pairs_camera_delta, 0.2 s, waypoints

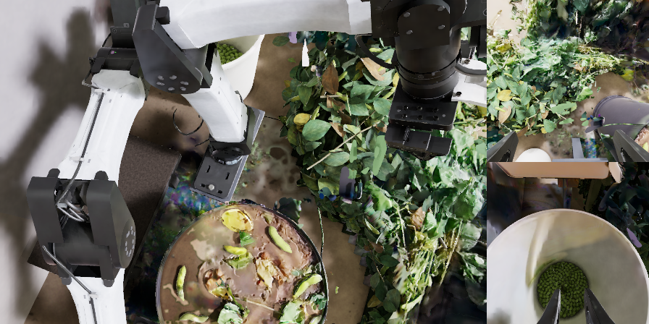R -94 -272 752, 44 -53 72, 87 47 -18, 25. L 242 -53 499, 43 39 81, -36 90 -25, 95. Camera 962, -1 -27 -96

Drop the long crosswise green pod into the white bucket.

R: position x=-34 y=+31 z=-70 rotation rx=+2.1 ry=-4.6 rz=-0.7 grip=+1 | L: position x=+0 y=+0 z=+0
